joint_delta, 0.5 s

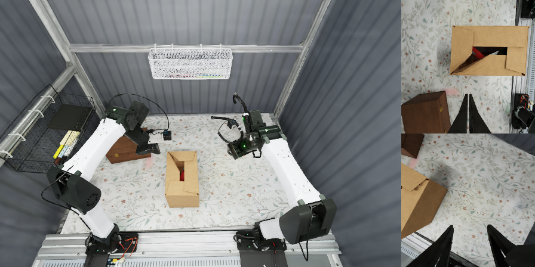R joints 12 80 81 -65 -9 -16, 312 -208 231, 40 25 -88, 50 -87 -2, 59. L joints -22 101 106 -85 22 64, 305 124 233, 1 -40 -91, -100 -4 0, 0. Camera -128 -49 877, 64 -1 -77, -2 -100 0

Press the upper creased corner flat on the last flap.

R493493495519515512501 L500500500501500500500
